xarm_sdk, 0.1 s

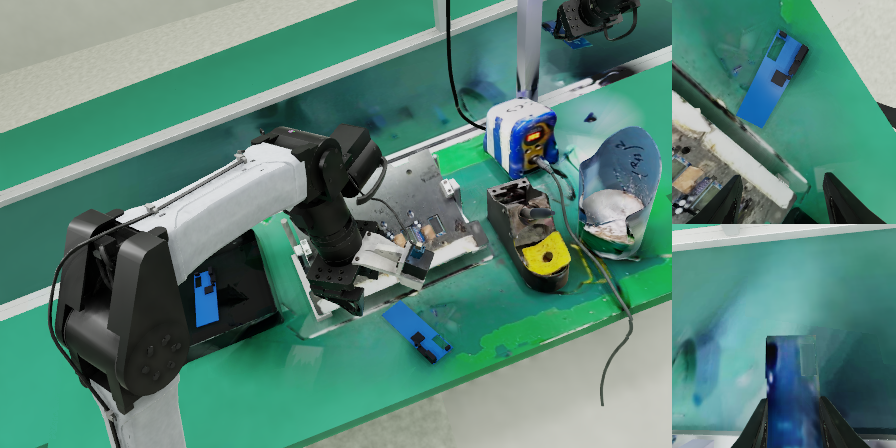R 644 -471 96, 70 7 -71, 1 -100 -8, 38. L 231 97 107, -7 -9 -99, -76 65 0, 60. Camera -216 128 710, 70 -4 -72, -28 -93 -23
right.set_servo_cartesian([644.1, -471.3, 95.7, -173.4, -44.4, -4.0])
right.set_gripper_position(340)
left.set_servo_cartesian([231.4, 97.1, 106.8, -179.9, -6.7, -130.2])
left.set_gripper_position(537)

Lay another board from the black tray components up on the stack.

right.set_servo_cartesian([609.3, -465.8, 151.2, -174.8, -47.3, -1.8])
right.set_gripper_position(241)
left.set_servo_cartesian([237.7, 122.4, 127.7, -179.2, -7.0, -120.9])
left.set_gripper_position(536)
